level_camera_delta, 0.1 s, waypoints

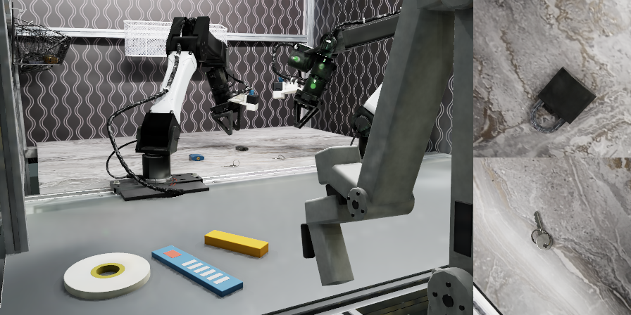R 180 165 1266, -39 92 -4, 34 18 92, 37. L -12 200 1404, 31 95 0, -39 12 -91, 59. Camera 271, 0 21 98, 100 0 0

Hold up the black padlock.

R500500500500499501499 L502516497499527507499
